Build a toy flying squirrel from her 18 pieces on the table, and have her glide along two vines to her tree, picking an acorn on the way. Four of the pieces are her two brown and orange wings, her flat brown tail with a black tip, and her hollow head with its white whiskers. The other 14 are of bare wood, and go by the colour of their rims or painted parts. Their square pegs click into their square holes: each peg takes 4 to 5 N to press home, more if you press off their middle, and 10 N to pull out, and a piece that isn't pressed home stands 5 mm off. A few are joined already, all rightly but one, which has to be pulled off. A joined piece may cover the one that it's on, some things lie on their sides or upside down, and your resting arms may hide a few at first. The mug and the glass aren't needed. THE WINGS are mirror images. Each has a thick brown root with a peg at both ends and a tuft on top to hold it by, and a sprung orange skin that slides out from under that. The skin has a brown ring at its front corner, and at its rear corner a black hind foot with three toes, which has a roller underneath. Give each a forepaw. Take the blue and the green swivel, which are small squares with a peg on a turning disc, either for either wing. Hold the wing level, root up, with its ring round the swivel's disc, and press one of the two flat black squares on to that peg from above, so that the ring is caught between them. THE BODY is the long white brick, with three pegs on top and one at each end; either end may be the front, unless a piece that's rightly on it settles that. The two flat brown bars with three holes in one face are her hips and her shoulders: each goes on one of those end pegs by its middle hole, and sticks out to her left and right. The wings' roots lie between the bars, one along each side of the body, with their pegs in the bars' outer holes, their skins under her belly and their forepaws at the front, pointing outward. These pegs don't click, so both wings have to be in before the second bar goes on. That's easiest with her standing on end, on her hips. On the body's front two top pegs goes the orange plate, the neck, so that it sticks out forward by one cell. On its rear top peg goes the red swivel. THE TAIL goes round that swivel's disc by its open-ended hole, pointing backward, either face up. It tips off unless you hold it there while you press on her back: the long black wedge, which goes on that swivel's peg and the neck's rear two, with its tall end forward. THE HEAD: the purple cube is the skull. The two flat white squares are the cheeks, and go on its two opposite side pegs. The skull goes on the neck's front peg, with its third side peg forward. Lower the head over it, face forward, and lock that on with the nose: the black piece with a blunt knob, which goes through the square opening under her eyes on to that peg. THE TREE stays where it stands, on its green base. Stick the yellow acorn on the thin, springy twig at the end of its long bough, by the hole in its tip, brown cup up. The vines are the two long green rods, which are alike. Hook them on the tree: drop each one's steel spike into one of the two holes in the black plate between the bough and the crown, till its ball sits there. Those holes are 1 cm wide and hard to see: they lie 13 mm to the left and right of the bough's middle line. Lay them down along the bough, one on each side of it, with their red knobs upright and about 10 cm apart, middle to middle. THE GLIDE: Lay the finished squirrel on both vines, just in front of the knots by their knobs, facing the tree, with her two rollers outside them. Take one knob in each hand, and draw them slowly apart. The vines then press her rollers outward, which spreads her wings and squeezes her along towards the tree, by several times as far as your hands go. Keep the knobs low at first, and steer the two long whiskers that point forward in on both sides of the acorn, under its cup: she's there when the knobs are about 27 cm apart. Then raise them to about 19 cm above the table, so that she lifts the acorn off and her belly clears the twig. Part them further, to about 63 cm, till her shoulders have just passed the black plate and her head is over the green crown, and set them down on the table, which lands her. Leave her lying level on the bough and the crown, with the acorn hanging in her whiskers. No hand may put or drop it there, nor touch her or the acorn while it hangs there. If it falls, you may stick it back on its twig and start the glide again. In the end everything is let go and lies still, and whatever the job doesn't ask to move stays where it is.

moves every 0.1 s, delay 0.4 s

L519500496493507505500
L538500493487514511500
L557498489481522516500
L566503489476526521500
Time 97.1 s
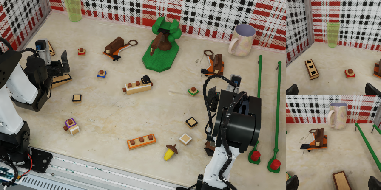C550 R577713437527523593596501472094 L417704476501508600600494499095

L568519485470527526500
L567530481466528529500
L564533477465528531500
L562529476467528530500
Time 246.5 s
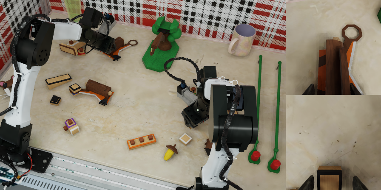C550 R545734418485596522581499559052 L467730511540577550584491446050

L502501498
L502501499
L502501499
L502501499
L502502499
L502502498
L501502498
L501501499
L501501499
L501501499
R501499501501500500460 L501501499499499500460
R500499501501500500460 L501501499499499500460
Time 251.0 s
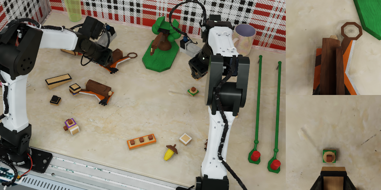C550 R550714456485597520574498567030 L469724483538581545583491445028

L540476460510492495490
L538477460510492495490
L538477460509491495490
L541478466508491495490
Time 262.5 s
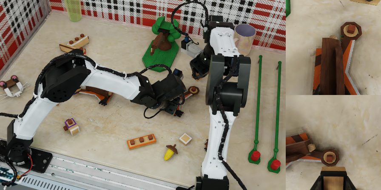C550 R551715456483597519573500568030 L529729439537573558584500446028

R497513502502502498490
R497509504503502498490
R497507506503501498490
R496506505
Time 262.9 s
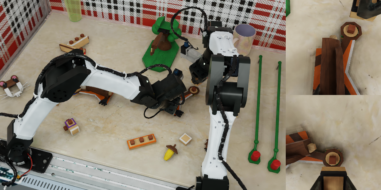C550 R551720454482597517574502567030 L529729439537573558584500446028

R496504504
R496506503
R496507502
R496506502
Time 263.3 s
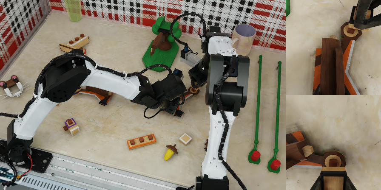C550 R551724454483597517575501566030 L529729439537573558584500446028

R496506502
R497505502
R497504502
R497504502
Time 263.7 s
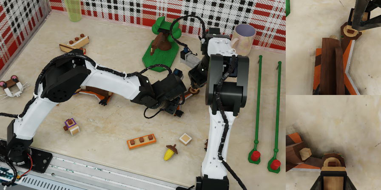C550 R551726454484597518576500566030 L529729439537573558584500446028

R497503501
R496504501
R496504501
R497504501
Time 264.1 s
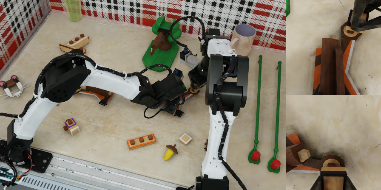C550 R551727454484597519576500566030 L529729439537573558584500446028

R496504500
R497504500
R497503500
R497503500
R496503500
R496503500
R497503500
R497503500
R497503500
R496503500
R496503500
R497503500
R498502501
R498502501
R498502501
R498502501
R498502501
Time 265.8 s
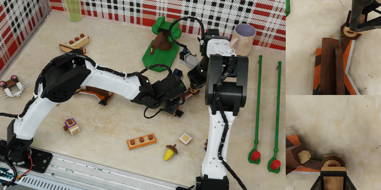C550 R550727454484597519575500566030 L529729439537573558584500446028

R498501501
hold
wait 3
R500497501
R500495501
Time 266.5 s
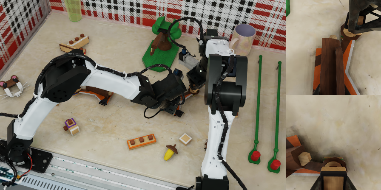C550 R550728454484597518575500566030 L529729439537573558584500446028

R499491501
R498487501500501500490
R498486501
R499490501
R499495500
R500499500
R500501500
R500502500
R500503500
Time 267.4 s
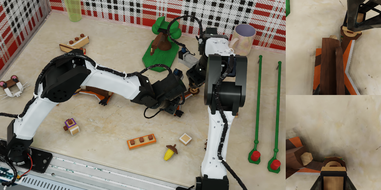C550 R549726455485597518576500565030 L529729439537573558584500446027

R500505499
R500505498
R500504498
R500503498
R500502499
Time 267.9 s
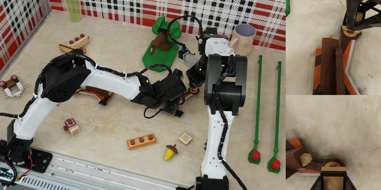C550 R549726455485597519576499565030 L529729439537573558584500446027

R500502498
R500502498
R500502498
R500502498
R500501498
R500501499
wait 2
R500501499
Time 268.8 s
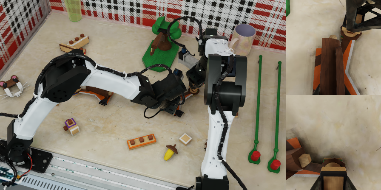C550 R549727455485597519576499565030 L529729439537573558584500446027

R500502498
R500504498
R500504499
R500504500
R500506500
R501518491496500500490
R502529482491500499490
R502526483491500499490
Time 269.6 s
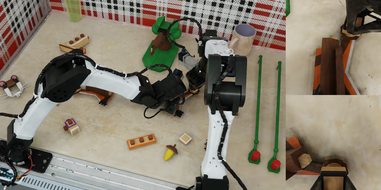C550 R549728454485597519576499565030 L529729439537573558584500446027

R502532475486500499490
R503539467482501498490
R504542464481501498490
R504545462480500498490
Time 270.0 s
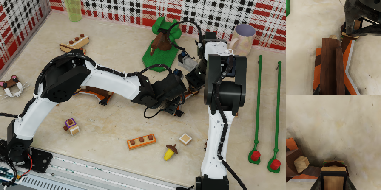C550 R549731454485597519576499565030 L529729439537573558584500446027

R503544463480500498490
R503544463480500498490
R502530475487500499490
R500517487493500500490
R500508494497500501490
R499499500500500501490
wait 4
R500500499499500501514
R500500499499500501514
R500500499499500501513
hold
hold
hold
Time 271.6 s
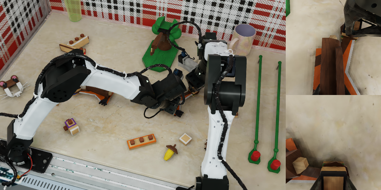C550 R549731454485597519576499565036 L529729439537573558584500446027

R501492499
R501486498
R504470495502501500500
R506456491503503500500
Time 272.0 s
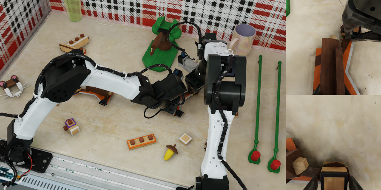C550 R549731454485597518576500565043 L529729439537573558584500446027

R515443480506511500500 L500493500
R522432470509520500500 L500487500
R529434459511528500500 L501471500498510499490
R532443452510532500500 L502456499497521497490
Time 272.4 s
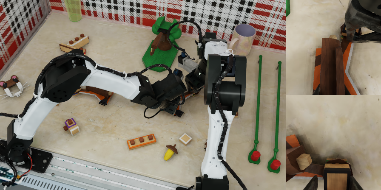C550 R549730453485598516576501565043 L529729439537573558584500446027

R531456454509533500500 L506458498494538494490
R530462459508531499500 L512462496492550490490
R520474474505522499500 L520468494492559486490
R512485487503513499500 L527470491492564482490
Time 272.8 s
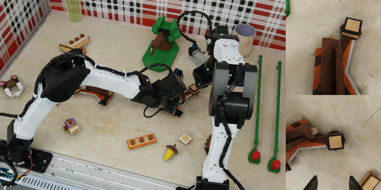C550 R555713443488596526587498550043 L528728438537575555582501443027

R506495496502507499500 L530481486493564480490
R505498497501504499500 L531493482493562480490
R505498498501503498500 L528503482496546483490
R505497498502503498500 L520508481498531487490
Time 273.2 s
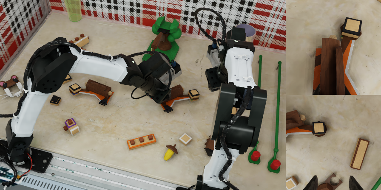C550 R562702432495594534597496525043 L524726441552582526555492417027

R505497499502502498500 L515502484499518488490
R505497499502502498500 L514502488500512490490
R505497499502502498500 L514503490500509491490
R505497499502502498500 L512504492500507492490
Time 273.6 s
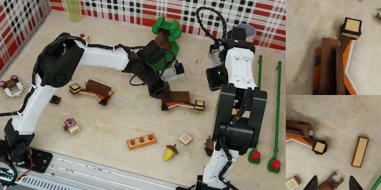C550 R563702431496594534597496522043 L528729441564577491510480403027

R504497499502502498500 L511503493500505494490
R504497499502502498500 L510502493500505494490
R504497499502501498500 L509502493500504495490
R504497499502501498500 L509502493499504495490
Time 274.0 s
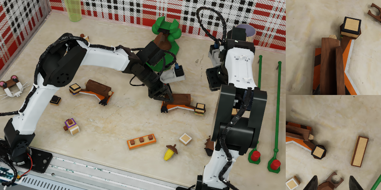C550 R563702431496594534598496522043 L529730439566574486501480402027

R504497499 L509502493499504495490
R504497499 L509502493499504495490
R504497499 L509501493499504495490
R504497499 L509502493499504495490
R504496499 L509502493499504495490
R504495500503501499500 L509501493499504495490
R503494501503501499500 L509501493499504495490
R502495502 L509501493499504495490
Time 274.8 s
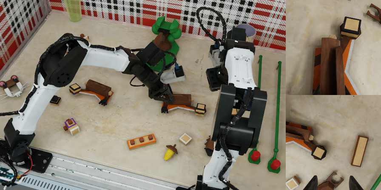C550 R563702431496594534598496521043 L529730439567573485500480402027

R501495502 L509501493499504495490
R501496502 L509501493500504495490
R501495503 L508501494500503496490
R501495502 L506500495500503497490
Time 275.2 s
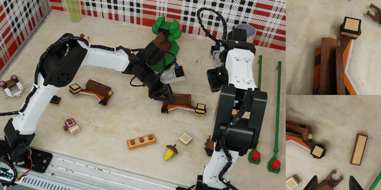C550 R564702430497594533598496521043 L529730439567573485500480402027

R501495503 L505499495500502498490
R501495503 L504500496500502498490
R501495503 L504500496
R501495503 L504499496
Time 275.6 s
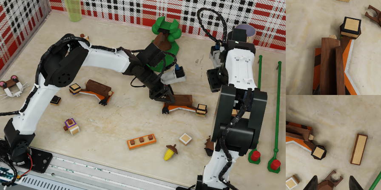C550 R564702430497594533598496521043 L530731439568572484498479402027

R501495503 L504500496
R501495502 L504500497
R501496502 L504500497
R501498501 L504499496
L504499497
L504499497
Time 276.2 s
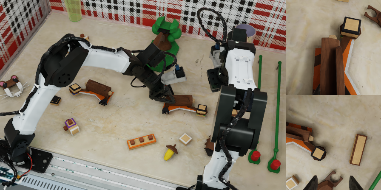C550 R564702430497594534598495521043 L530731439568571483498479402027

L504499497
L504500497500502498527
L504499496500502498527
L504499497501502498523
L504496499
L503495501
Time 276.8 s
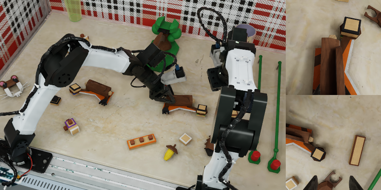C550 R564701431498593535598495520043 L530731439568571483498479402029

L503495502
L500491502
L497487503
L490476505
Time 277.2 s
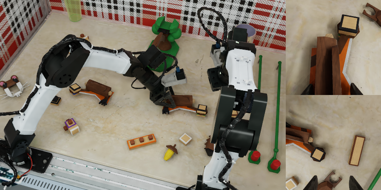C550 R564701431498593536598494520043 L530732437567572482497479402053

L484462507501500497500
L480446506501500497500
L479432509501499496500
L470437522501495497500
L459450531501491499500
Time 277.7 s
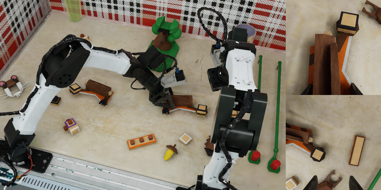C550 R564701431498593536598495520043 L529733436567572481496478402053

L448466541500488501500
L440478544498485503500
L438484543498485503500
L439484541498486503500
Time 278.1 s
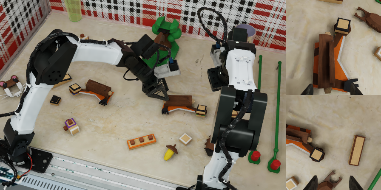C550 R564701431498593536598495520043 L522721439567572482498477403053

L441482541499486502500
L441480541500486502500
L441481540499486503500
L440481539499486503500
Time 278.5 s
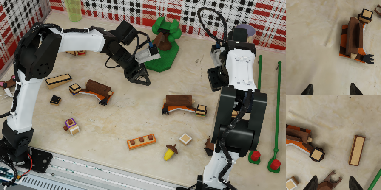C550 R564701431498593536598495520043 L504719454565575490515474405053

L440481540499486503500
L441479543501486503500
L442479545501486504500
L442484544500486505500
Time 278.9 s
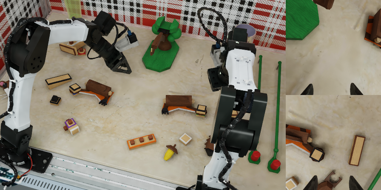C550 R564701431498593536598495520043 L485719468563578498532472410053

L440492543498486506500
L438498541496485507500
L436499540496485508500
L436496540496485508500
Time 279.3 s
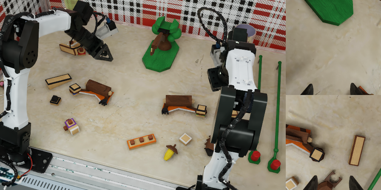C550 R564701431498593536598495520043 L467715482561579507547472416053

L436494539496485508500
L436495538496484508500
L441498533495485508500
L446500528495486507500
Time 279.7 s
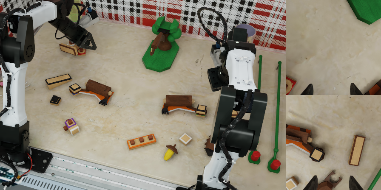C550 R564701431498593536598495520043 L448715497555582514561471426053

L469508517495491506500
L488516507495494504500
L499516500496496503500
L502511500498497502500
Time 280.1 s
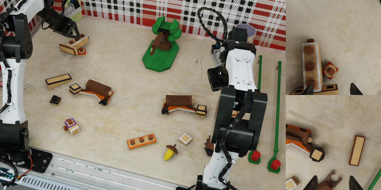C550 R564701431498593536598495520043 L430715511549585521573474436053

L501506501499497502500
L498501503500497502500
L496499504500497502500
L496499504500497502500
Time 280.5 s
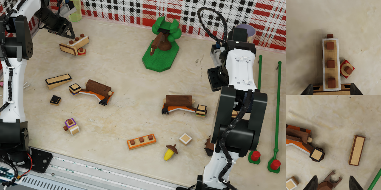C550 R564701431498593536598495520043 L425719514545587520576474441053

L496499503500497502500
L496496504501497502500
L496494504501497502500
L496494504501497502500
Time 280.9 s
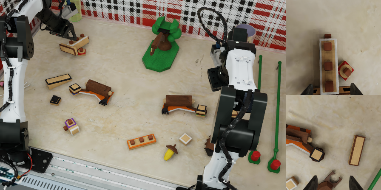C550 R564701431498593536598495520043 L426721514545587519576473441053

L496494504501497502500
L496494504502497502500
L496494504502497502500
L496494504502498501500
L497494503
L497494502
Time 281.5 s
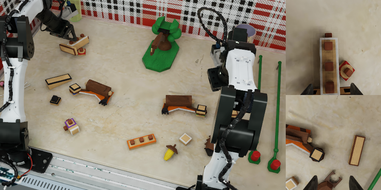C550 R564701431498593536598495520043 L426722514545587518576473442053

L497494502
L497494502
L497494502
L497494502
L497494502
L497494502
L497494502
L497494502
L497494502
L497494502
L497494502
L500497503
L502500504
L507508506
L510514508500499501500
L510516506
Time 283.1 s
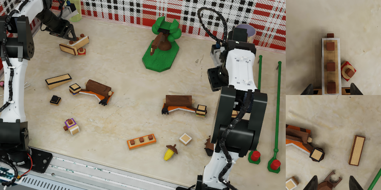C550 R564701431498593536598495520043 L426722515544588519577474442053

L511520505
L508520505
L507517506
L505514505
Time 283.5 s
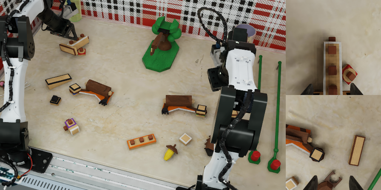C550 R564701431498593536598495520043 L427722516544588521578475443053

L505514504
L505514503
L506516503
L505516502
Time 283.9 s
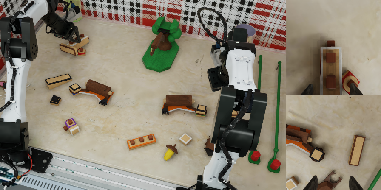C550 R564701431498593536598495520043 L429727517543588520578475443053

L505516501
L504514500
L503512500
L502511499
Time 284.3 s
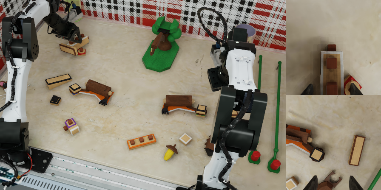C550 R564701431498593536598495520043 L430728518543588521578475443053

L502512498
L502512498
L502512497
L502512497
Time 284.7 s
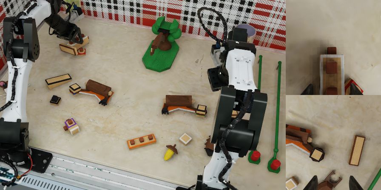C550 R564701431498593536598495520043 L431729519543588521578475443053

L502512497
L502512497
L502512497
L502512497
L502512497
L501511497
L501508497
L500504499
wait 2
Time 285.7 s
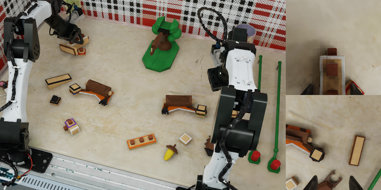C550 R564701431498593536598495520043 L431731519543588521578475443053

hold
L500500500500500500460
L500500500500500500460
L500500500500500500465
L500499501501500500470
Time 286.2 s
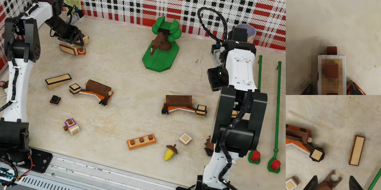C550 R564701431498593536598495520043 L432732518543588520578475443053

L500499500500500500470
L500499500500500500470
hold
hold
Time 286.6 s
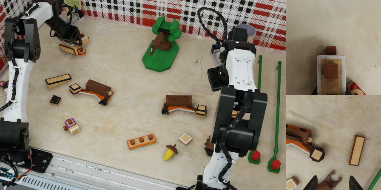C550 R564701431498593536598495520043 L432732518543588520578475443031

L500492500
L500484500
L503469492501501500490
L507455484
L515446466503503500490
L522434453506504501490
L528436444509505501490
L532445447513506500490
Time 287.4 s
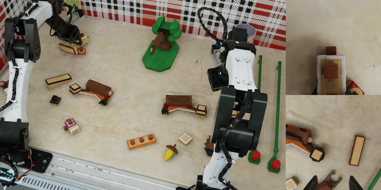C550 R564701431498593536598495520043 L432731518542589518578474444031

L532464447513505500490
L530478447512504500490
L530483447511504500490
L530482448513504500490
